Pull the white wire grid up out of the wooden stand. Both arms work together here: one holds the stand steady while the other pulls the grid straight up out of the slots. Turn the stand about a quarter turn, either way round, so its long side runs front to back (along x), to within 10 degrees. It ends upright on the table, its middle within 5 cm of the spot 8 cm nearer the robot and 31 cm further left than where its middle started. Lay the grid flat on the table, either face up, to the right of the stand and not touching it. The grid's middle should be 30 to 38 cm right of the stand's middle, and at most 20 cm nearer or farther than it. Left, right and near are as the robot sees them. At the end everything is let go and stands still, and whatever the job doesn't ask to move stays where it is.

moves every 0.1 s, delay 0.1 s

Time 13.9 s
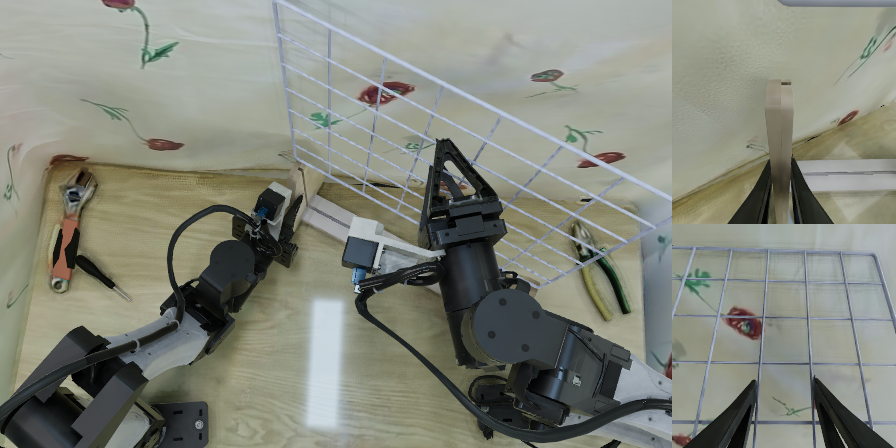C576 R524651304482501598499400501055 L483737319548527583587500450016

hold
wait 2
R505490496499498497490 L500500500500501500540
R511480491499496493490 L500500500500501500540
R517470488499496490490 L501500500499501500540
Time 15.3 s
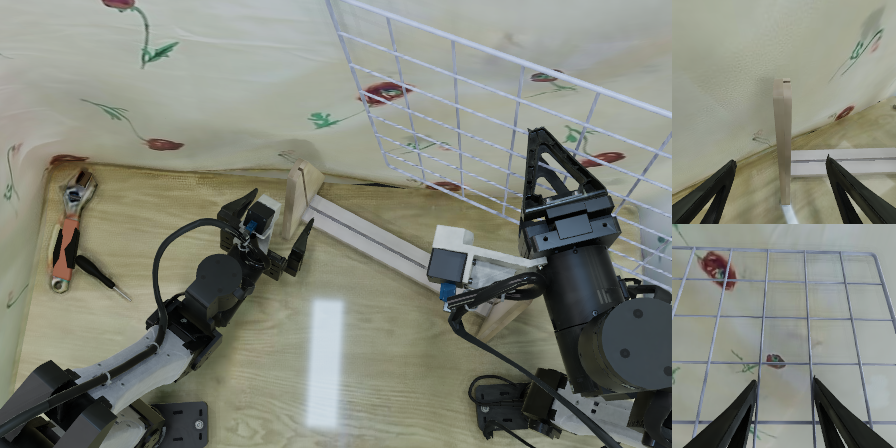C576 R542630298481508598475403503055 L479734312548529583586502449091

R519491497497500487490 L511498470498510507500
R524493495496501484490 L519505471497513512500
R524495494495501484490 L526504472497517514500
R521496494496500486490 L531495478499518513500
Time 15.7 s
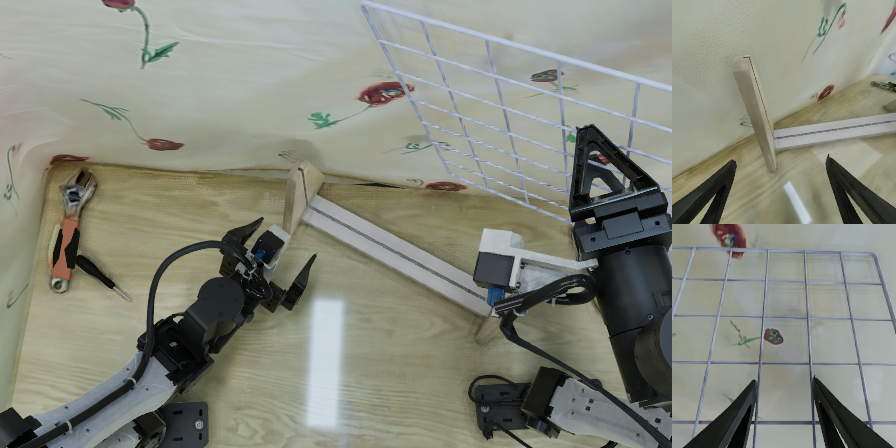C576 R551625296485513598461408506055 L481737301553540574579507439091

R510501498497499491490 L535489484500520511500
R500505501498498493490 L537489485500522510500
R491510504497498494490 L537493487499523511500
R491510504496498494490 L537499487497524513500
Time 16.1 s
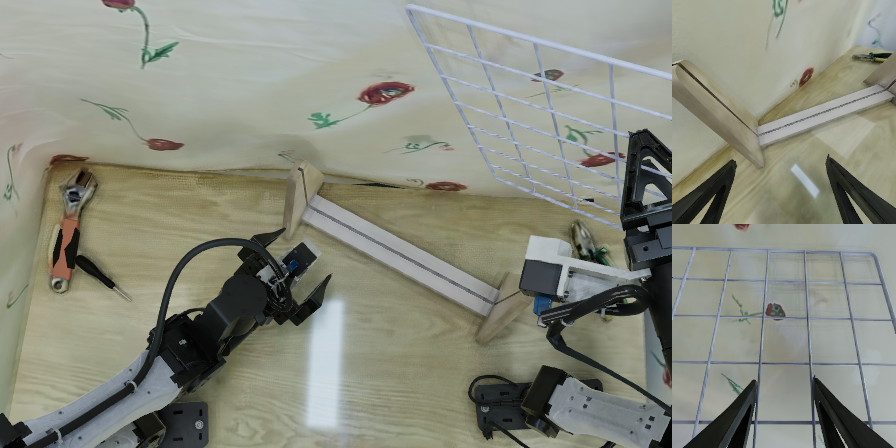C576 R558622293487514598457410507055 L488737296558551563566516427091

R492510504497499495490 L537500490497524513500
R492510504497499495490 L537499492497524512500
R493509503498499496490 L536500494497525511500
R495507503498499497490 L536500494497525511500
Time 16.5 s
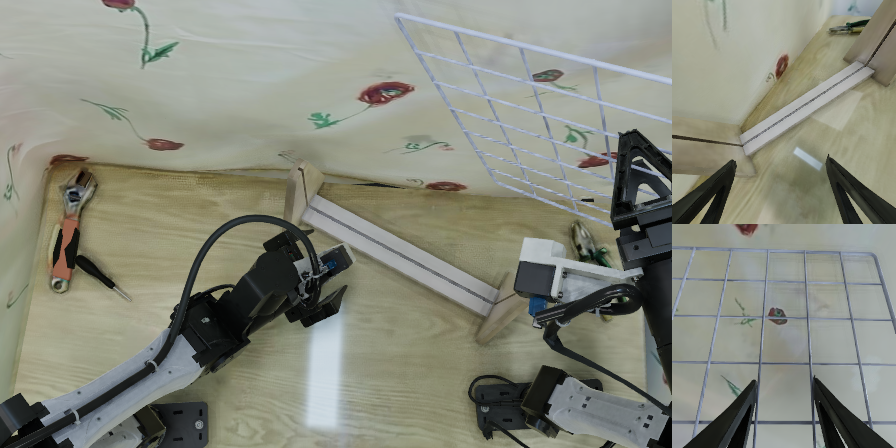C576 R557623294486515598455411508055 L496739294559565548547521414091

R497504502 L535501496496525511500
R499502500 L534502499496525511500
L533502501496525510500
L531503502496525510500
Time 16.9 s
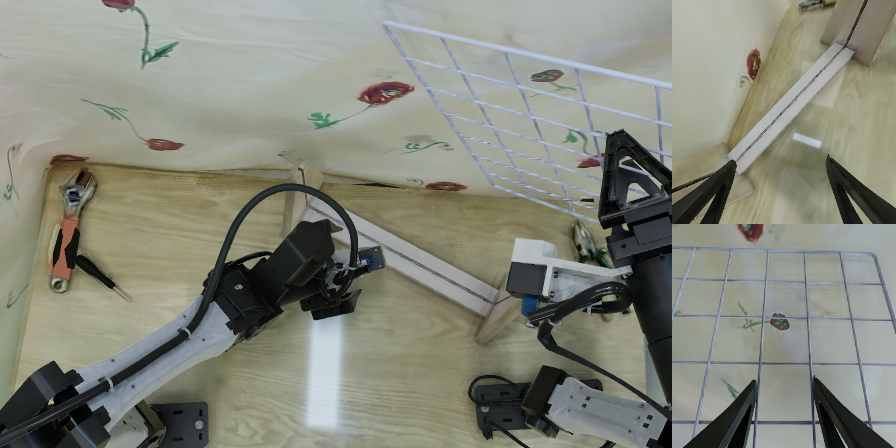C576 R556624294485517598453412508055 L504741294556577530523520405091

L530504503496525510500
L529504506496525509500
L527506508496524509500
L525506509496524509500
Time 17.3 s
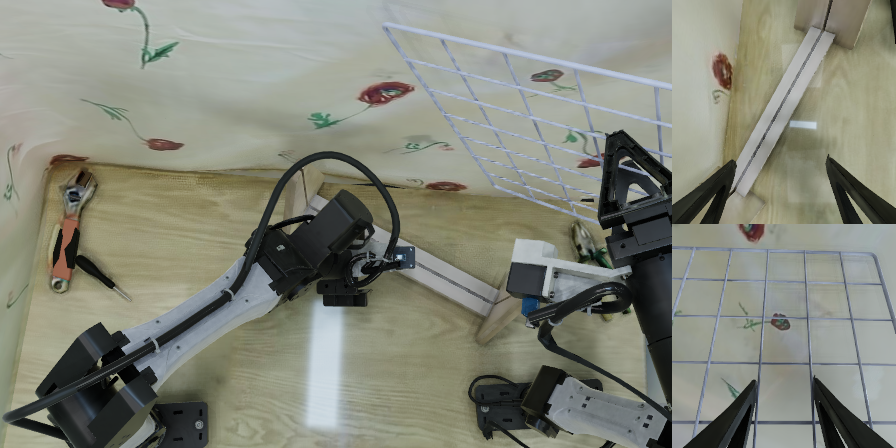C576 R556624294486517597453412508055 L511743295548587513498516401091

L523507510496523509500
L521508510497522508500
L517506508498517504500
L514507507498515504500
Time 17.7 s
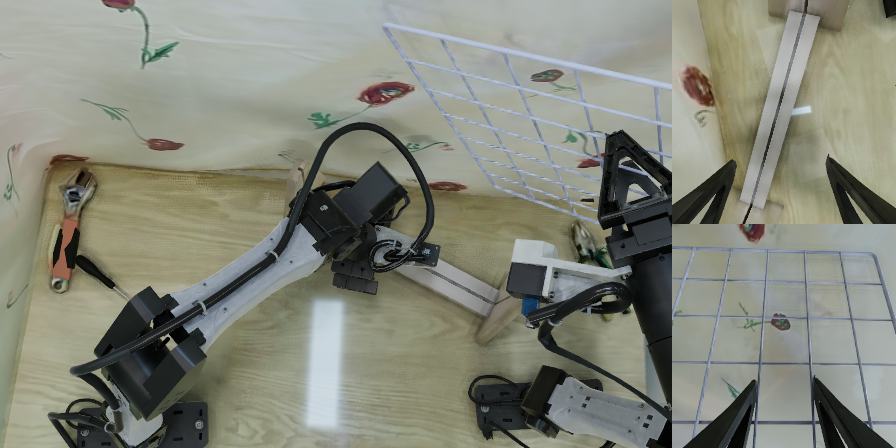C576 R556625294486517597453412508055 L516745298536593500475509404091

L512506506496514505500
L512508507496513505500
L511509506497511503500
L510510505497511503500
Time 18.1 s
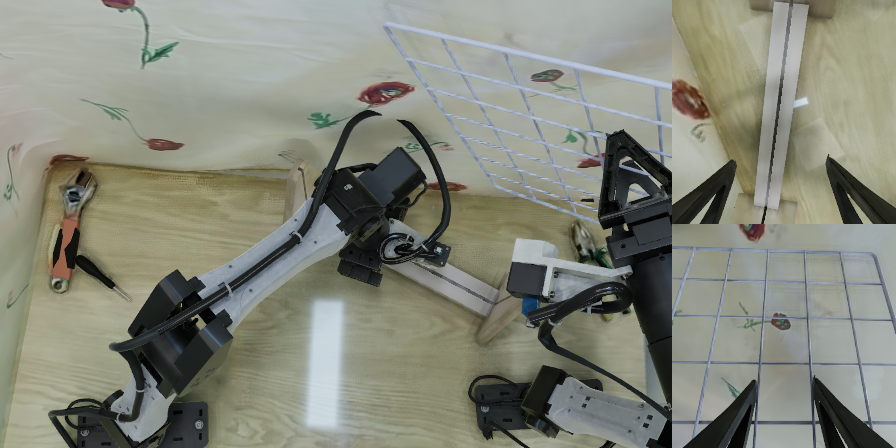C576 R556624294486517598453412508055 L518746300529596493462505408091

L509509505497511505500
L509511506497511505500
L508511505498508503500
L506509503499505501500
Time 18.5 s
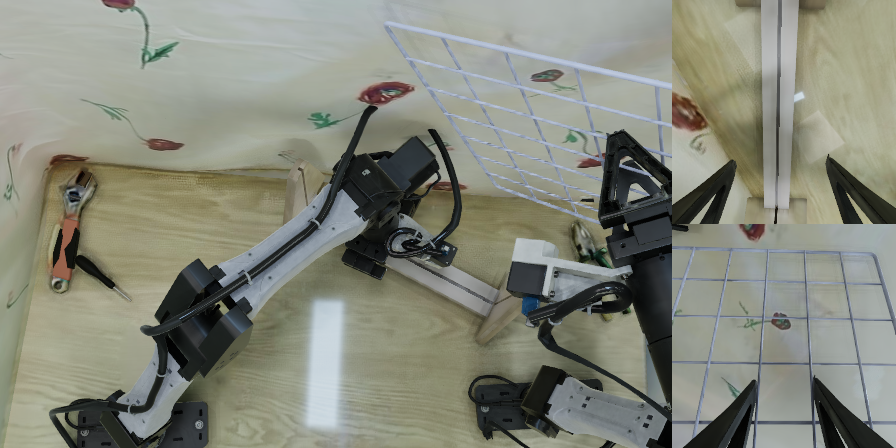C576 R556625294486517598452412509055 L520747301523597488453500412091

L504507501498503501500
L503506500
L504508500
L503509500
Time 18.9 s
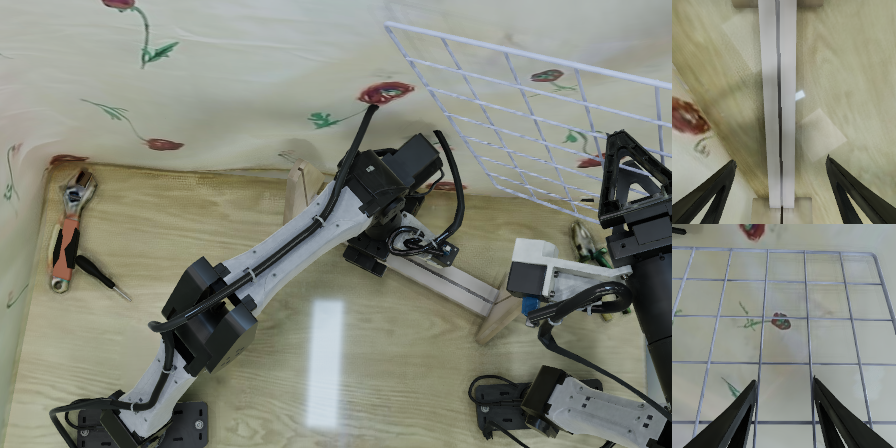C576 R556625294486517598452412509055 L520747302522597488450500413091

L502508499
L502504499
L502500499
L502498499
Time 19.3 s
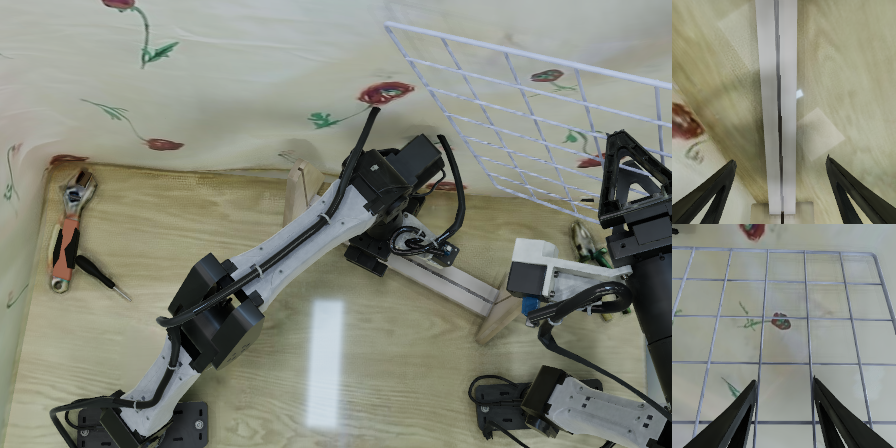C576 R556625294486517598452412509055 L520750302520597487450499414091

L501499498
hold
hold
hold
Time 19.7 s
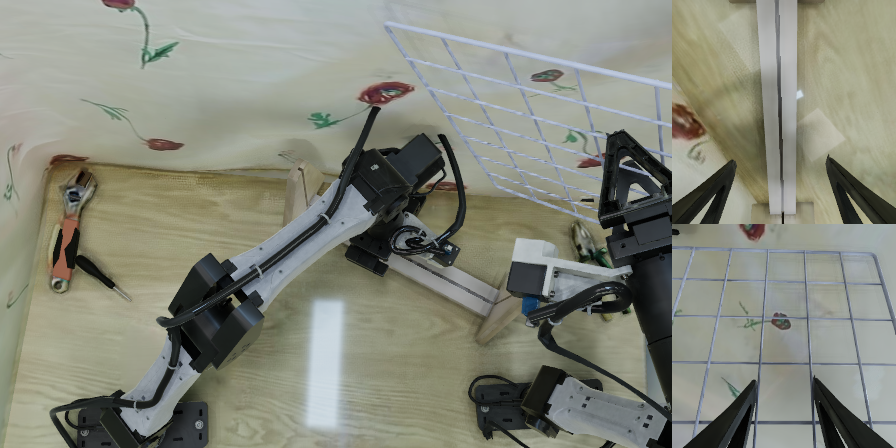C576 R556625294486517598452412509055 L521749302521597486450499414091

hold
hold
L503511500499499497500
L505522500497498494500
